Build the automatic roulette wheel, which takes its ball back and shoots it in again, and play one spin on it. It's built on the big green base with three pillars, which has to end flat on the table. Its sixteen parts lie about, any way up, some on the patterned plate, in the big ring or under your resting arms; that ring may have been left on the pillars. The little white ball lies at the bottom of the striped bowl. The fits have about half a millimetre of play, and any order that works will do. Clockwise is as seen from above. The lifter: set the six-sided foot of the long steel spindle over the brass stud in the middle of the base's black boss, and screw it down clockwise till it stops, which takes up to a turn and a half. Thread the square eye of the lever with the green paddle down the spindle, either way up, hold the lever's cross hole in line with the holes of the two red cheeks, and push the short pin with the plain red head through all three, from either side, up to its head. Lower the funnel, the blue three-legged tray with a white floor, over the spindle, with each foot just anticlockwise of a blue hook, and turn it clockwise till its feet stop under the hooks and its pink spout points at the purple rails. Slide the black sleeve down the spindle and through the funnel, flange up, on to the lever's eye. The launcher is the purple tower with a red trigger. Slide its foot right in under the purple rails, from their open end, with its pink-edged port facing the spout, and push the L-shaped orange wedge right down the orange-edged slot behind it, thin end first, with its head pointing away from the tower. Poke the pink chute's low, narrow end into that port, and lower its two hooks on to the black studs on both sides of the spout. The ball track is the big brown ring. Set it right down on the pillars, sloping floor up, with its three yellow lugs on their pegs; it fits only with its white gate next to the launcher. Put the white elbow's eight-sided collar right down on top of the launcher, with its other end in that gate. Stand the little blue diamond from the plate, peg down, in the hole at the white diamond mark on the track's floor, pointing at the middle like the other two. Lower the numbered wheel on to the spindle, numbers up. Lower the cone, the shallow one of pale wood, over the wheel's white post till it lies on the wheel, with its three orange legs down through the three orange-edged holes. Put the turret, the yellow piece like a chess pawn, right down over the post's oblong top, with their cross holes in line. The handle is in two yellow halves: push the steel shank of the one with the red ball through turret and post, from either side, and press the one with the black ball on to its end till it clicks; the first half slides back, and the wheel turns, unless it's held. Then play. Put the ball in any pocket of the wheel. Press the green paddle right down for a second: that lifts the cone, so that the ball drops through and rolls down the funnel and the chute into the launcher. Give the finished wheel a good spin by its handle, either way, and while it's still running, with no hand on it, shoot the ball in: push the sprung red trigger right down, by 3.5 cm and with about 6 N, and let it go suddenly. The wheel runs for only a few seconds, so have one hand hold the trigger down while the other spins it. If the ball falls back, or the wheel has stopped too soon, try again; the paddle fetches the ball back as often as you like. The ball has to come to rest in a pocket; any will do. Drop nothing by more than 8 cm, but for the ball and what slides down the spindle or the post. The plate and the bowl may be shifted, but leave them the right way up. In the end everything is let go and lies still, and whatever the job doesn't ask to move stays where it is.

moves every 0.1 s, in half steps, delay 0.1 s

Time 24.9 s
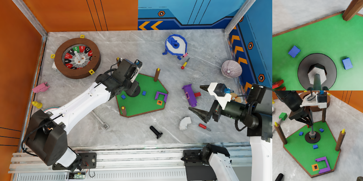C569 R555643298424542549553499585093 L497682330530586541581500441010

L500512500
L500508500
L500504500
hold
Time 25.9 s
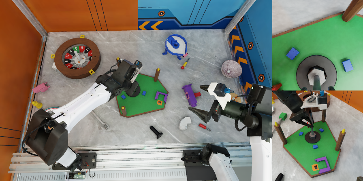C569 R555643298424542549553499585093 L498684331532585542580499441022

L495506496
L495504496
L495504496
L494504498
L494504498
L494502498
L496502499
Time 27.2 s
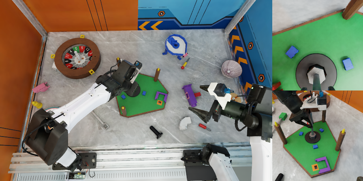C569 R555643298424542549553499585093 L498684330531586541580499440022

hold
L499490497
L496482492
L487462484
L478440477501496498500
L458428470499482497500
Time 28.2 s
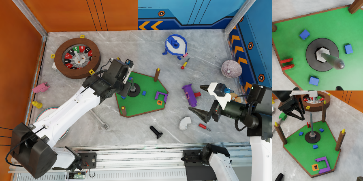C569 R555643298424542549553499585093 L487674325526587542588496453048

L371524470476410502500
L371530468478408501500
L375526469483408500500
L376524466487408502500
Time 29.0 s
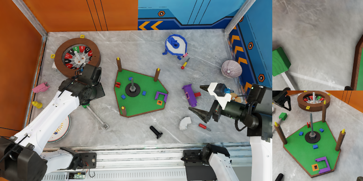C569 R555643298424542549553499585093 L449684316491595530592496539058

L406544459495432507500
L436546477500454506500
L456546492502470505500
L476534506505484504500
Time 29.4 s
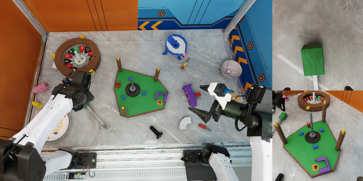C569 R555643298424542549553499585093 L435692309481596521575501566058

L486526514506490502500
L490518509503494503500
L492512504501496504500
L494506500
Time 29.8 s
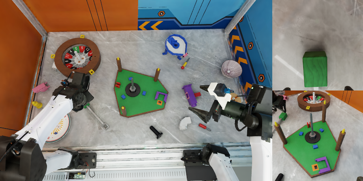C569 R555643298424542549553499585093 L433695311480595523573499569058

L492506497
L492506497
L492506497
L493506495
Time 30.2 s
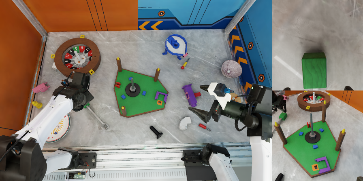C569 R555643298424542549553499585093 L433695311480595523572499569058

L497502497
hold
hold
hold
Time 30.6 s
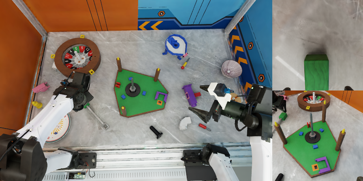C569 R555643298424542549553499585093 L433696311478595523571500570058

hold
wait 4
L497516501
L494528504
L494540506
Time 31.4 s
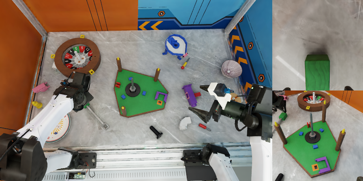C569 R555643298424542549553499585093 L432697311478595521571501570058

L493536512
L494528521507500498500
L496520524508500496500
L496516522508500496500
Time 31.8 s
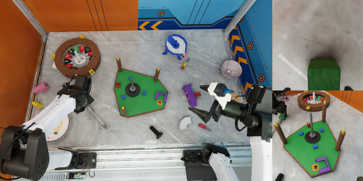C569 R555643298424542549553499585093 L431703310477595519571503571058

L496514518507502498500
L498514516505502498500
L498514516
L496514516
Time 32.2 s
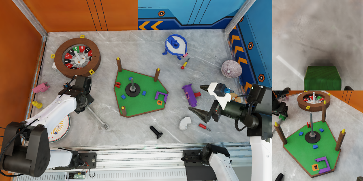C569 R555643298424542549553499585093 L431706311477595520570502571058

L497510514
L498506512
L500502511
L500500511
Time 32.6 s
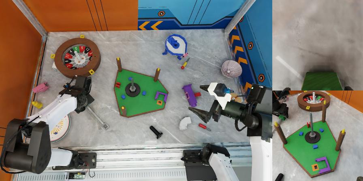C569 R555643298424542549553499585093 L430708312477595520570502571058

L499500508
L501500509
L502500507
L503500503
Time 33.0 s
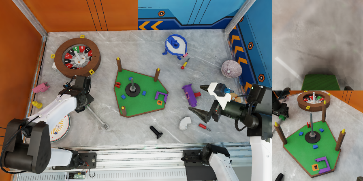C569 R555643298424542549553499585093 L430708313477595521571501571058

hold
hold
L502500501501500498460
L500500500500500500460
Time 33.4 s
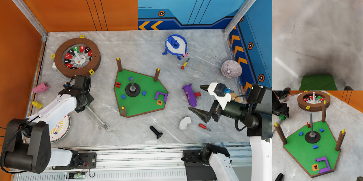C569 R555643298424542549553499585093 L430708313478595522571500570048

L500500500500500500462
L500498500500500500467
L500500500500500500467
L500500500500500500467
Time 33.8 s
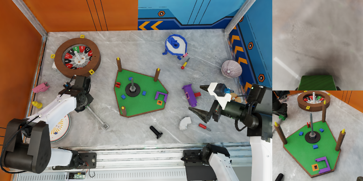C569 R555643298424542549553499585093 L430708313478595522571500570034

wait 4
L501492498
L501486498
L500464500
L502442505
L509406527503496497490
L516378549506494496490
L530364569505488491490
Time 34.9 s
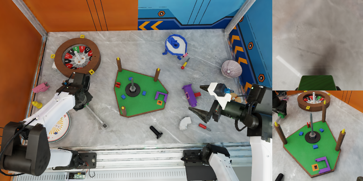C569 R555643298424542549553499585093 L431701315478595521571501571034

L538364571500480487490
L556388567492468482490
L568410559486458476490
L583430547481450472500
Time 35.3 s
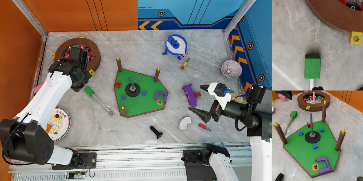C569 R555643298424542549553499585093 L437678333482595526563491577000

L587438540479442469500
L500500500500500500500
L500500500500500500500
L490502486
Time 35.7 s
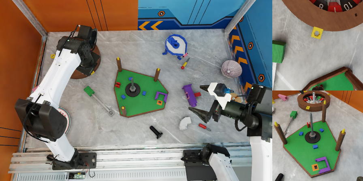C569 R555643298424542549553499585093 L446674341489597520550488586000

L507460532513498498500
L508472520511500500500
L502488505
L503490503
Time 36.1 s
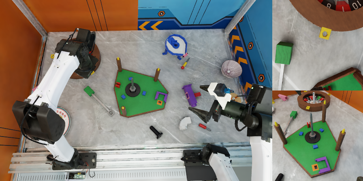C569 R555643298424542549553499585093 L445673342489597521551487585000

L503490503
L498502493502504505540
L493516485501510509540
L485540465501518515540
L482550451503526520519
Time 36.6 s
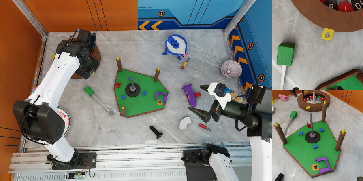C569 R555643298424542549553499585093 L444676340487597520553490584043

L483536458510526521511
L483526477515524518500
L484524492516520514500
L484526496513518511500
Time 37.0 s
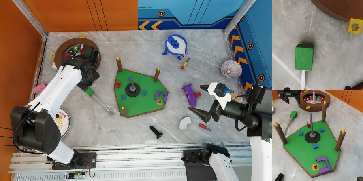C569 R555643298424542549553499585093 L442685331481596519563497578058

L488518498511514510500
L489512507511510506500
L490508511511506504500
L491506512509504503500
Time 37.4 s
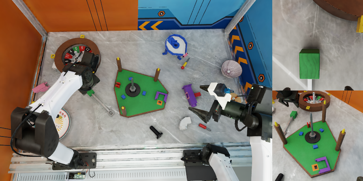C569 R555643298424542549553499585093 L440690330478595522567499574058

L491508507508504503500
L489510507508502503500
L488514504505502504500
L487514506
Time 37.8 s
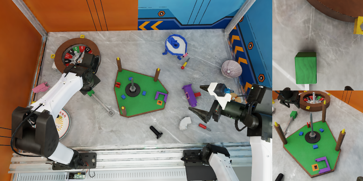C569 R555643298424542549553499585093 L440692331479595524569497572058

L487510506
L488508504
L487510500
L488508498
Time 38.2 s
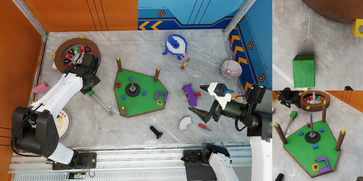C569 R555643298424542549553499585093 L440692332479594526569496572058

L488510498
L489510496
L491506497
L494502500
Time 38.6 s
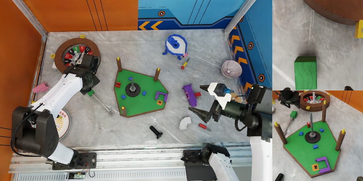C569 R555643298424542549553499585093 L439693331478594526569497572058

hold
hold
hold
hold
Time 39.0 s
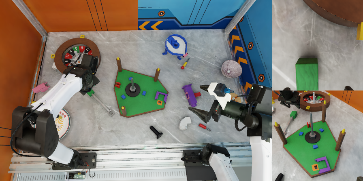C569 R555643298424542549553499585093 L439693331477594526569497572058

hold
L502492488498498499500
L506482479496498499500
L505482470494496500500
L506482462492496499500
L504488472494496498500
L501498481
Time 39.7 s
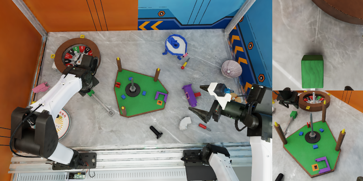C569 R555643298424542549553499585093 L438693329477594523568499573058

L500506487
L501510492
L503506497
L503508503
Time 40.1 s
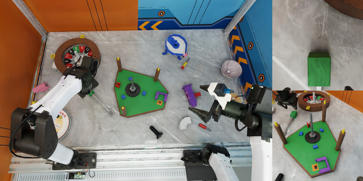C569 R555643298424542549553499585093 L438694327476595521568501573058

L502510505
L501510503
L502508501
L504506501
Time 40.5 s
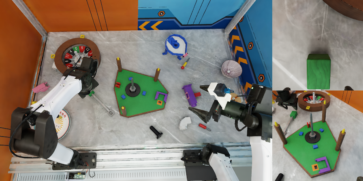C569 R555643298424542549553499585093 L437695327476595522568500574058

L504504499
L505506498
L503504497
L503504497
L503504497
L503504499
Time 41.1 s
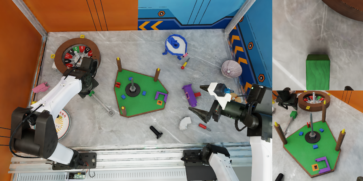C569 R555643298424542549553499585093 L437695328476595522568500574058

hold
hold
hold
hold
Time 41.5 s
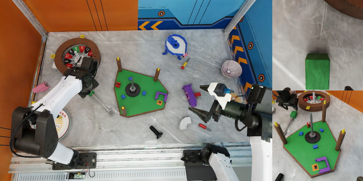C569 R555643298424542549553499585093 L438696327477595521568500573058

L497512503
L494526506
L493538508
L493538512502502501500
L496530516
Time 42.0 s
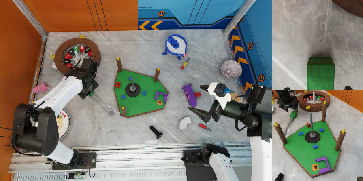C569 R555643298424542549553499585093 L436700327477595520567501574058

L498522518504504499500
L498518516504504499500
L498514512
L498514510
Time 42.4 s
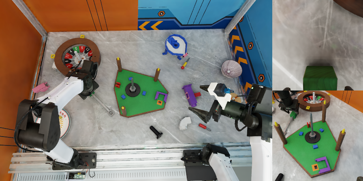C569 R555643298424542549553499585093 L436705328477595520568501574058

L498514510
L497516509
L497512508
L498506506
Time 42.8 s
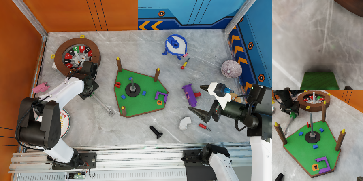C569 R555643298424542549553499585093 L435707329477595521568501573058

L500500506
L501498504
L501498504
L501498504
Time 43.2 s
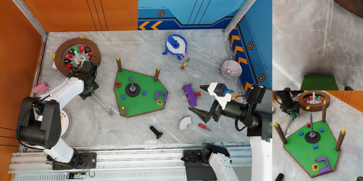C569 R555643298424542549553499585093 L435708329477595521568500573058

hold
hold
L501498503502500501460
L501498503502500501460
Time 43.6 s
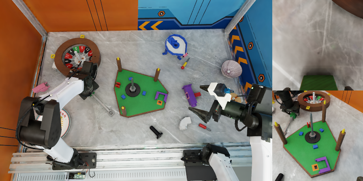C569 R555643298424542549553499585093 L435708330477595521569500573048

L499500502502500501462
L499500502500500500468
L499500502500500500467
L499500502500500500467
